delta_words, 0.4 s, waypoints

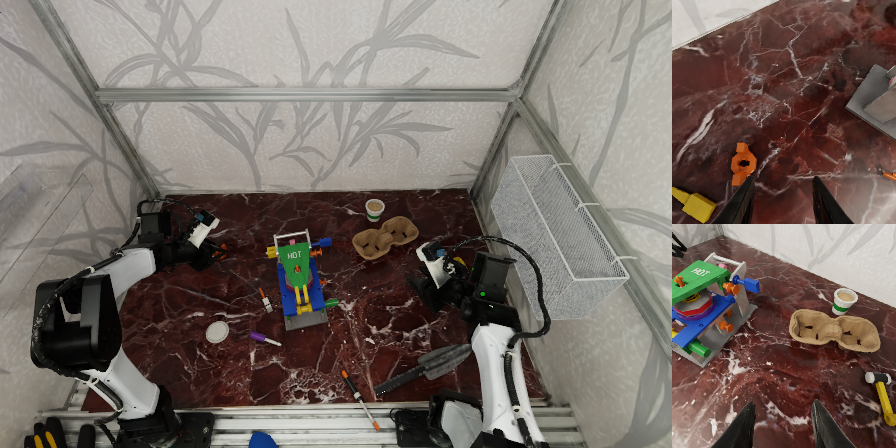R 188 691 407, -54 50 68, 77 -2 63, 42. L -336 784 547, 47 67 57, 78 -3 -62, 42. Camera 892, 0 78 63, 100 0 0

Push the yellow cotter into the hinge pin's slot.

R down 1 near 2 tipnear 1 open 1 L left 54 down 16 away 26 tipnear 22 ccw 22 close 1
